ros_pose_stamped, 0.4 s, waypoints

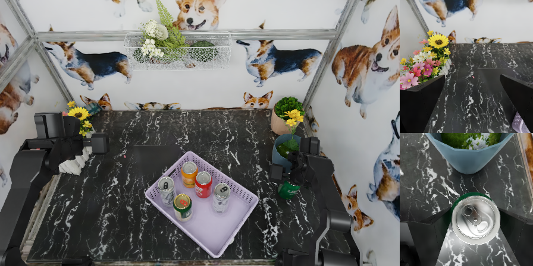R 287 -382 101, 33 -9 -94, -26 -96 0, 61. L 355 308 289, 77 0 -64, -1 -100 0, 86. Camera -114 -44 880, 63 -1 -77, -2 -100 -1
right_pose: {position: {x: 0.2870, y: -0.3824, z: 0.1013}, orientation: {x: 0.977, y: -0.131, z: 0.169, w: 0.022}}
right_gripper: {position: 0.0609}
left_pose: {position: {x: 0.3554, y: 0.3080, z: 0.2891}, orientation: {x: 0.905, y: -0.003, z: 0.426, w: 0.000}}
left_gripper: {position: 0.0860}

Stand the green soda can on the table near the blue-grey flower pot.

right_pose: {position: {x: 0.2889, y: -0.3844, z: 0.0873}, orientation: {x: 0.976, y: -0.132, z: 0.170, w: 0.022}}
right_gripper: {position: 0.0199}
left_pose: {position: {x: 0.3553, y: 0.3080, z: 0.2892}, orientation: {x: 0.904, y: -0.004, z: 0.427, w: 0.000}}
